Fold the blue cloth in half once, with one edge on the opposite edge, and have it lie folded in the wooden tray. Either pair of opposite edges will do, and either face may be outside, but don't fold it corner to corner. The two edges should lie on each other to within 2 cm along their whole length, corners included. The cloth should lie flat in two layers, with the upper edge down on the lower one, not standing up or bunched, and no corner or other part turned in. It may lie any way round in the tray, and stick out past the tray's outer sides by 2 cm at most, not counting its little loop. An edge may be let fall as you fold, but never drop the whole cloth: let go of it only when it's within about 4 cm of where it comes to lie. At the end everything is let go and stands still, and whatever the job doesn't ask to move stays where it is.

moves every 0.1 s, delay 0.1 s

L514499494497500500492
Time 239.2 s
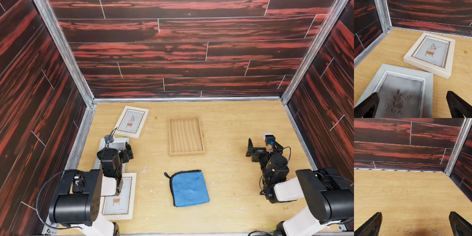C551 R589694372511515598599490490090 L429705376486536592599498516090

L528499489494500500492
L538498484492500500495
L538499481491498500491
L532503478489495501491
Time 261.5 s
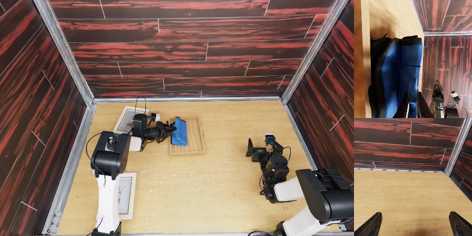C551 R589694372511515598599490490090 L498708399590523538524403501009

L487509495500501517492
L488506495499500514492
L490504495499500513492
L491502495500500512492
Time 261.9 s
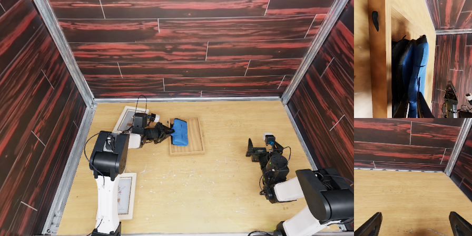C551 R589694372511515598599490490090 L495713399586536536539408501009

L492501496500500513492
L492499497501500513492
L492497497501500512492
L494496496501500509492
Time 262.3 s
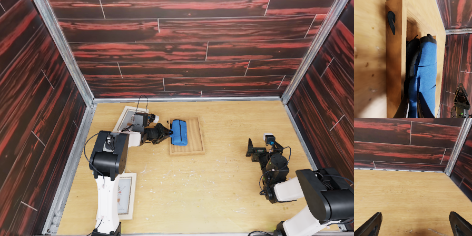C551 R589694372511515598599490490090 L494716399582544536547412502009

L494495495500500506492
L495495495500500504492
L494494495499499503492
L494494495499499503492
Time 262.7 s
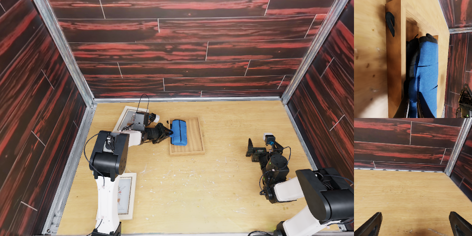C551 R589694372511515598599490490090 L494716399581547536550414500009

L495495495499499503492
L495495495
L495495495
L495495495
L495495495
L495495496
L497496496
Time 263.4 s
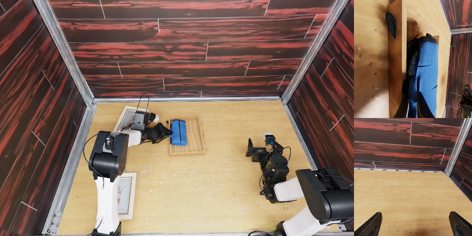C551 R589694372511515598599490490090 L493715399579549537553415501009

L498498497
L499500497
L499500497
L500500497
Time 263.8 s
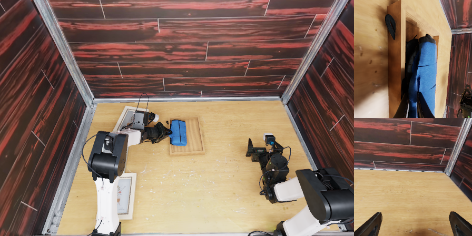C551 R589694372511515598599490490090 L493715398579550537553415501009

L500500497
L500499497
L500499497
L500499497
L499499497
L499499497
L500500497
L500500497
L500500497
L500500497
L500500497500501499514
L500500497500501499514
L501500498500501499512
L501502498
L501502498
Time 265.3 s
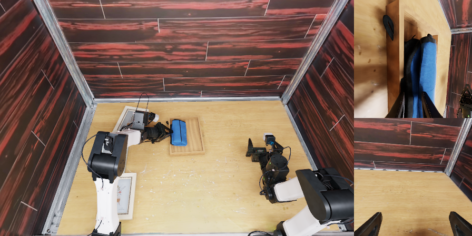C551 R589694372511515598599490490090 L493715398579550537553415501021

L500501498
L490489496499500499511
L481477495499500499511
L472466491499501499515
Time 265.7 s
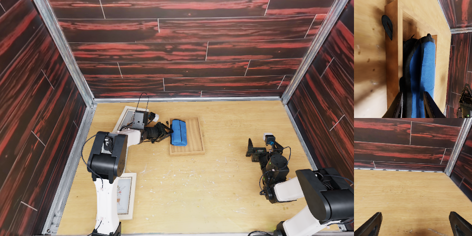C551 R589694372511515598599490490090 L492712398578550536553416501032

L468459489500501499509
L469456484499502498514
L472456479499503498510
L483470483498503498505
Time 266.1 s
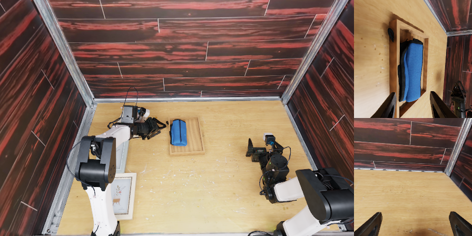C551 R589694372511515598599490490090 L481699395577550538554416501049

L492484489498503497500
L500496495498503497500
L501499498499503497500
L501498501500502497500
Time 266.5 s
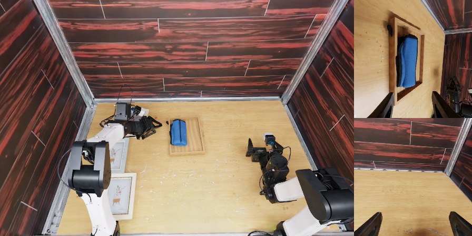C551 R589694372511515598599490490090 L478695392578551537554416502050

L501498502500502497500
L501498502
L501498502
L501497503
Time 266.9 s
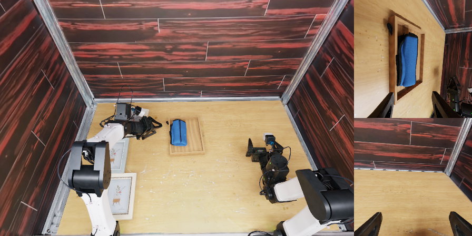C551 R589694372511515598599490490090 L479695391578551536554416502050

L501497503
L501497503
L501497503
L501497503
L500498503
L500498504
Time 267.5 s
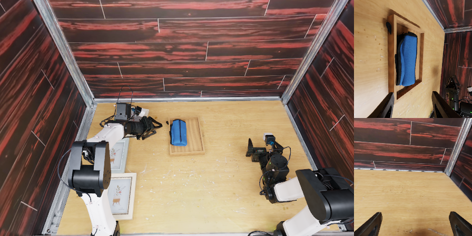C551 R589694372511515598599490490090 L479695391579550536553416502050

L499498504
L499498504
L499498504
L499499504
L499499504
L499499504
L499499504
L499499504
L499500503
L500503502
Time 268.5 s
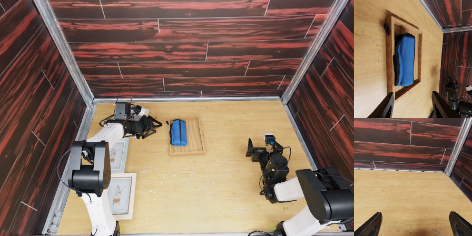C551 R589694372511515598599490490090 L479694392579549536553415500050

L500505501
L500505501
L500505501
L500505501
L500505501
L500505501
L500505501
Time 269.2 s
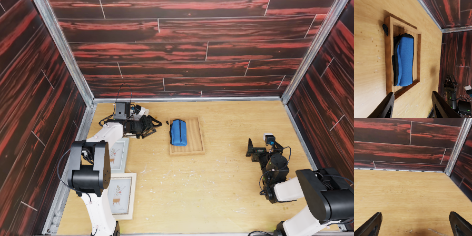C551 R589694372511515598599490490090 L479694392580549536552415500050

L500504501
L500502501
hold
hold
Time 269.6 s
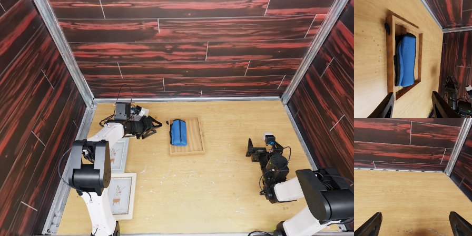C551 R589694372511515598599490490090 L479695392580549535552415501050

hold
hold
hold
hold
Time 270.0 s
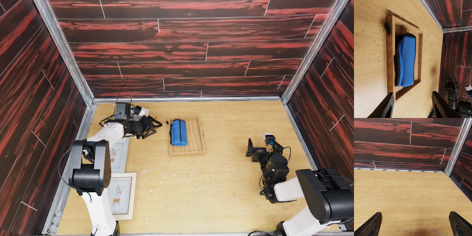C551 R589694372511515598599490490090 L479695392580549535552415501050

done
